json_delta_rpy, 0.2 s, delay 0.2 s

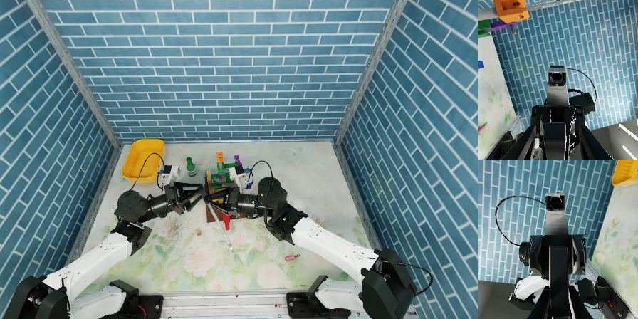R 223 35 313, 18 98 -5, 22 -9 -97, 18. L 251 62 319, 31 -94 15, -22 8 97, 45. Camera -126 -45 914, 64 -1 -77, -2 -100 0

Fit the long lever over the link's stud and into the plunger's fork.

{"right": {"grip": 0.00}, "left": {"position": {"x": 0.2, "y": -0.2, "z": 0.7}, "rotation": {"roll": 0.0, "pitch": 0.1, "yaw": -0.3}, "grip": 0.00}}
